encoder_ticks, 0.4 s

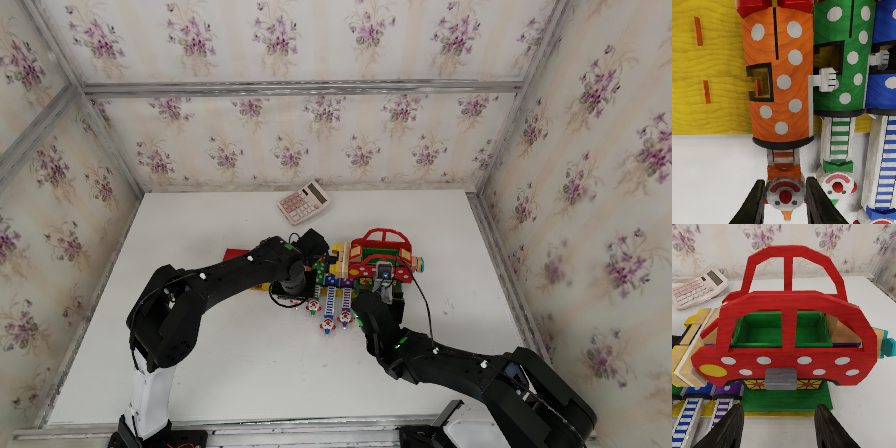R joints 42 75 24 18 43 23, 315 -177 118, 92 -10 -38, -11 -99 0, 52. L joints -43 120 92 -52 -8 -35, 337 27 49, 23 -3 -97, -13 -99 0, 29. Camera -126 -59 878, 65 -2 -76, -2 -100 1
2523,2901,2326,2252,2540,2313,52,1564,3411,3097,1454,1961,1648,29

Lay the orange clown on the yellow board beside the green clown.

2523,2901,2326,2252,2540,2313,52,1566,3409,3098,1467,1953,1648,0
